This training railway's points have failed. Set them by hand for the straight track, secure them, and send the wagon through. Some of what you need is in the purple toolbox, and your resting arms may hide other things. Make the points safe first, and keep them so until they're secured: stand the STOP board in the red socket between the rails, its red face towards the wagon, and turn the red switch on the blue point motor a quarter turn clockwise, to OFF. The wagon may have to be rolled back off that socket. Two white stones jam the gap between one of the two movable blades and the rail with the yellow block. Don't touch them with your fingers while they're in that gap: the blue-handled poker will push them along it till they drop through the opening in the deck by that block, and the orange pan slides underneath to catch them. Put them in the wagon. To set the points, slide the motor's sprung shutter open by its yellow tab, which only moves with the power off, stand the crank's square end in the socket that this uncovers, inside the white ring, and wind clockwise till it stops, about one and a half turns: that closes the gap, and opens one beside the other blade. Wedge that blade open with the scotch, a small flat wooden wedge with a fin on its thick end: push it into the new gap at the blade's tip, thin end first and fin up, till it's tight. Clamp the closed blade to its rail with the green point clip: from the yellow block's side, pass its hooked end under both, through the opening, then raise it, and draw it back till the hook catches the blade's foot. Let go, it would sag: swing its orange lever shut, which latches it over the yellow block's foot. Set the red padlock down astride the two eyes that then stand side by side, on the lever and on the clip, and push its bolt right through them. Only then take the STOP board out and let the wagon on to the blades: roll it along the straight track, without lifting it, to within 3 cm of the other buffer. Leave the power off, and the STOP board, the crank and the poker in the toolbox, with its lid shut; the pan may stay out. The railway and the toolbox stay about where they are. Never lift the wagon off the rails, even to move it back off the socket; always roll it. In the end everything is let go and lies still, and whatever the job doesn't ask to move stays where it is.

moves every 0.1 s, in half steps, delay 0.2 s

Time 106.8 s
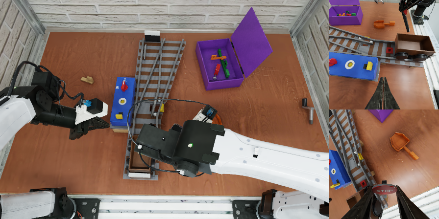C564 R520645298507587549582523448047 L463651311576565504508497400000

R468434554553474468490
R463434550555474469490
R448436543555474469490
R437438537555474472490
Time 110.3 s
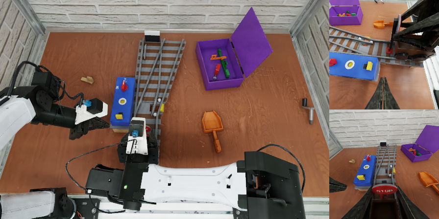C564 R492644307505535594600501494047 L463651311576565504508497400000

R498488503
R498492503
R498494503
R496494502
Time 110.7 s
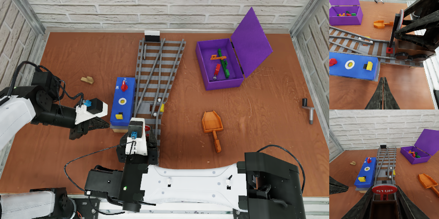C564 R492642307505531595600501494047 L463651311576565504508497400000

R496496502
R496496502
R497496500
R499496502
R497496500
R496496502
R496496502
R496496502
R496502502
R494508501
R494512501
R494518501
R494520501499500502490
R496520499
R498518499
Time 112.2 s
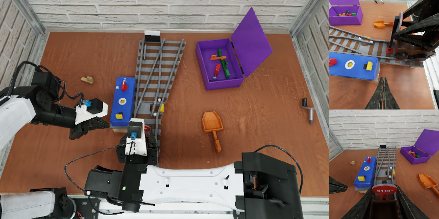C564 R491643307505531595600500494047 L463651311576565504508497400000

R498516499
R498514499
R498512499
R498512499
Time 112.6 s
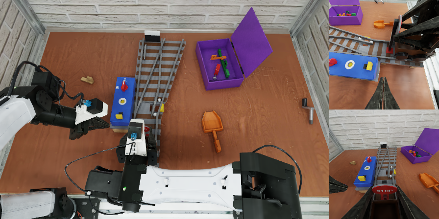C564 R491644307505531595600502494047 L463651311576565504508497400000

R498512499
R500510500
R498510499
R498510499
R500510500
R500510500
R500510500
R500510500
R500514497
R501516496
R501516496
R501512496
R501510498
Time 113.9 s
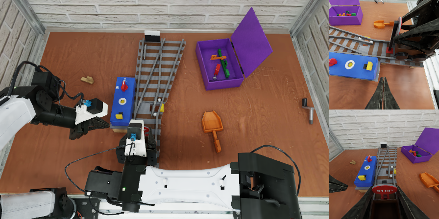C564 R491645306505531595600501494047 L463651311576565504508497400000

R501508498
R501508498
R501508498
R501508498
R501508498
R500508500
R500508500
R501508498
R501508498
R501508498
R501508498
R500508500
R500512500
R501516498
R501520498
R501524498
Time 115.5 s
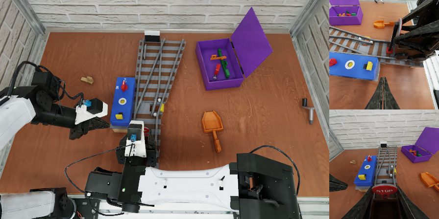C564 R491646306505531595600501494047 L463651311576565504508497400000

R500524500
R500526500
R500520500
R500516500
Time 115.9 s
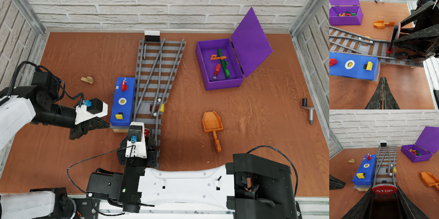C564 R491648306505531595600501494047 L463651311576565504508497400000

R500514500
R500514500
R500514500
R500514500
R500514500
R500514500
R500514500
R500514500
R500514500
R500514500
R500514500
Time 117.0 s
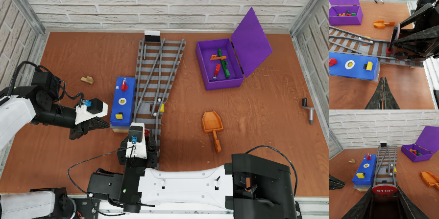C564 R491648306505530595600501494047 L463651311576565504508497400000

R500512500497500500518
R500510500497500500518
R500510500497500500516
R502512497
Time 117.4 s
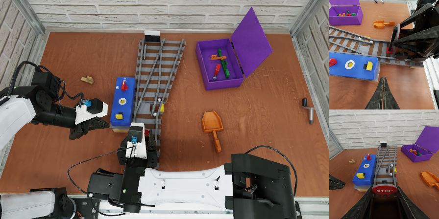C564 R491648306505529595600502494055 L463651311576565504508497400000

R504512498495498496500
R504512498495498496500
R505484491495498496500 L474488513498490509500
R504460485492498497500 L452474526497480520500
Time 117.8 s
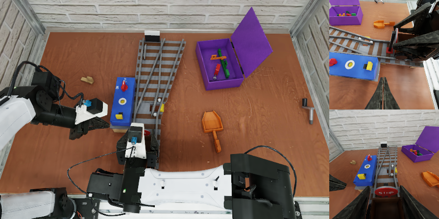C564 R490648306505528596600503494063 L463651311576565504508497400000

R502456484491498498500 L451474527495480522500
R521436483490498500500 L441470530493476528500
R545426485489496501500 L433474526488472531500
R547428489490496503500 L441480520489476527500
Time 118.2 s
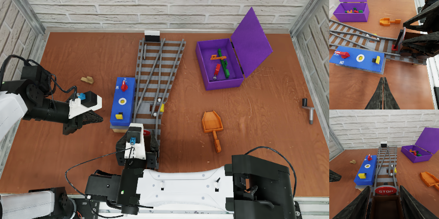C564 R491647305505530595600501495063 L458648315571569510516499401000

R565434492489496504492 L444488519487478526514
R576454494488494503492 L444498517485478526506
R592472496484492498500 L436498523485476529500
R567470499488492503500 L448502520486480524500
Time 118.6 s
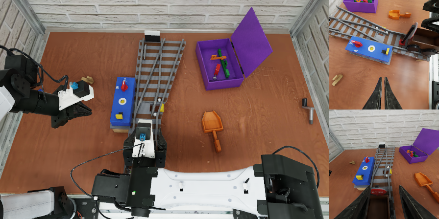C564 R498641304504534594600501496058 L450644319562577516527499404006

R562466503487492507494 L444510522483482525506
R564470502485492506494 L437516524480482525506
R583476502485490503500 L426518533480480528500
R560472501488492506500 L439516526484484523500
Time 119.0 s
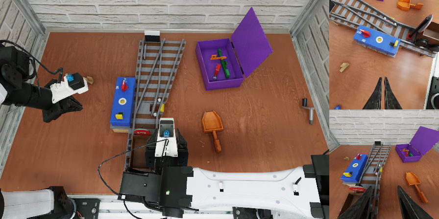C564 R511640303502540592600498499052 L443643323552584518535498406005

R560482501486490504494 L439518523485486526507
R561492500485488503494 L433518526483484528507
R580502499483488502500 L423520533481482531500
R557492499486490504500 L437518524483484525500
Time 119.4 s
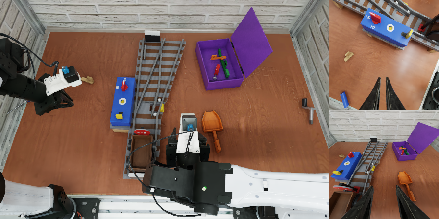C564 R523640303499546589600498502046 L434645328542590516542497409011

R546504500488490506500 L432520525482484526507
R546522500485488503500 L425520527482482529507
R552532498485490503500 L420520534481480531500
R547532499485488506492 L414524534480478532507
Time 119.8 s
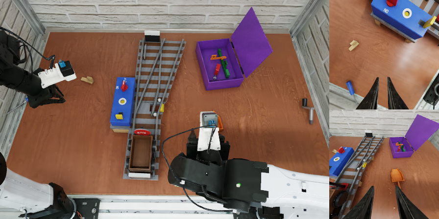C564 R534643304498553585600497504045 L425647333531594513548496412018

R538536500487488507493 L413524533478478534507
R534540499487488507500 L415524530478478534500
R531540499488488509500 L412524530478478534507
R530540501487486510500 L411524529477478535507
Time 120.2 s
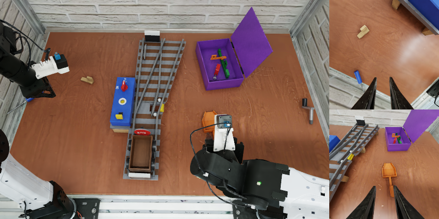C564 R546652304498560580600495506038 L414650340517598508556497417025

R526536503490486510500 L415522527478478534500
R506514502494486511500 L413526526477478535507
R483492502499486512500 L412528525476476537507
R473478505503488512500 L417528521477478533500
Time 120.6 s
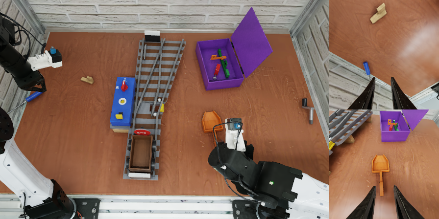C564 R554661303499566575600495506038 L404652347504600503563499422032

R478476505504492511500 L428536514479484524500
R481476505506494512500 L439538506480488515500
R483476505504496511500 L449536503484492510500
R485476506505496509500 L464528500487496507500
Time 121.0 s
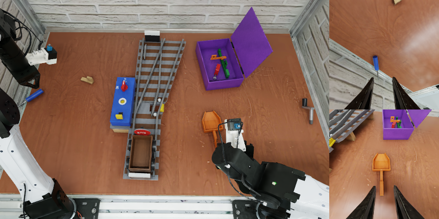C564 R554663303495567574599496510038 L393657353491599495569502428038

R486476504505496509500 L472526500488498506500
R486476504505496509500 L476524501488498506500
R488476506505496509500 L475526503491500505500
R488476506505496509500 L476528499489500504500
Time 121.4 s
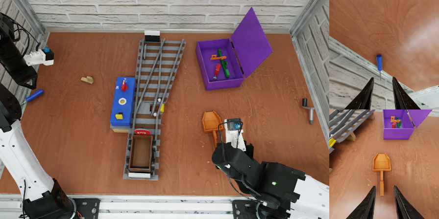C564 R554663303495567574599497510038 L388660355490599491571501430038

R486476504505496509500 L477528497489500504500
R486478504505496509500 L477526500491500505500
R486476504504496511500 L478526498489500504500
R486476504504496511500 L481524498489502504500
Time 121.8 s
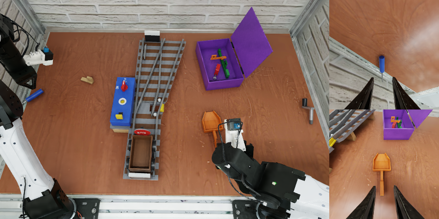C564 R554663303495567574599496511038 L386663356491599490572500430038

R486476504505496509500 L482520496491502505500
R486478504505496509500 L486516492491502505500
R488478506505496509500 L487514490491502505500
R488476506505498509500 L487514490491500505500
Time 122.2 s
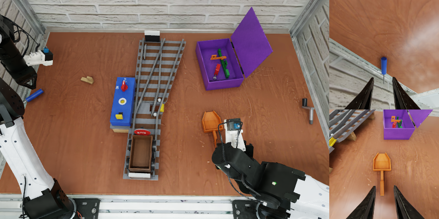C564 R554663303494568573599497511038 L385664357491599489571499430038

R488476506505498509500 L489514491491500505500
R486476504505496509500 L489514491491500505500
R488476506507498511500 L489514491491500505500
R488476506505498509500 L488514493492500504500
R488476506505498509500 L488514493493500505500
R488476506505498509500 L488514493493500505500
R488476506505498509500 L488514493492500507500
R488476506505498509500 L488514493492500507500
R488478506505498509500 L488514493492500507500
R489480504504498508500 L488514493492500507500
R491482505504498508500 L488514493493500505500
R492486504503498505500 L491514495492500504500
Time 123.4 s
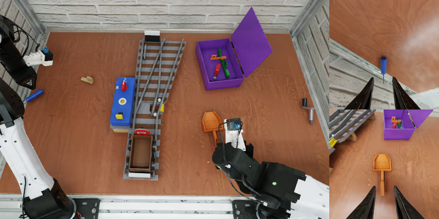C564 R554663303494567574599497511038 L385664357491599489571499430038

R492486504 L492514494493500502500
R492488504 L492514494493500502500
R493488505 L492510494495500503500
R492488504 L492510494495500503500
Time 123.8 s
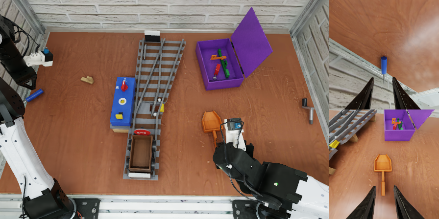C564 R553662303493567574599498511038 L385665357490599488571499430038

R492488504 L492510494495500503500
R493488502 L492510494495500503500
R493488505 L492510494495500503500
R495488503 L494510495
R495488503 L497510495
R493488502 L498508496
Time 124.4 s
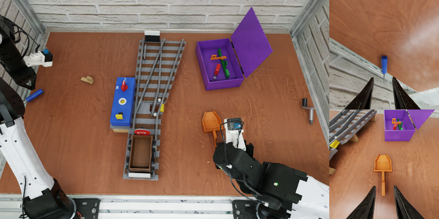C564 R553662303493567574599498512038 L384665357489599487571499430038

R495490503 L500504497
R495490503 L500504497
R495488503 L500504497
R495490503 L501504498
R495490503 L501504498
R495490503 L501504498
R493490502 L501504498
R493490502
R495490503
R495490503
R495490503
R493516502 L500524497
R490538503 L499540494
